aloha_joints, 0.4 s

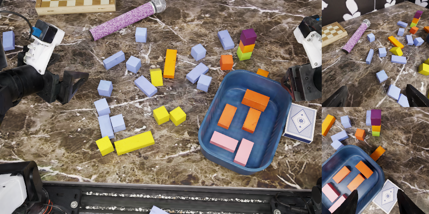R joints 8 54 44 -46 -7 -11, 248 -250 154, 54 19 -82, 34 -94 0, 59. L joints 8 45 27 -20 36 25, 259 241 152, 70 -50 -51, -58 -82 0, 84. Camera -147 20 702, 50 3 -87, 5 -100 0
[0.148, 0.785, 0.464, -0.350, 0.627, 0.444, 0.90, 0.138, 0.938, 0.775, -0.803, -0.123, -0.187, 0.64]

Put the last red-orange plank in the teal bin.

[0.148, 0.785, 0.464, -0.350, 0.627, 0.444, 0.90, 0.133, 0.940, 0.782, -0.806, -0.125, -0.190, 0.64]
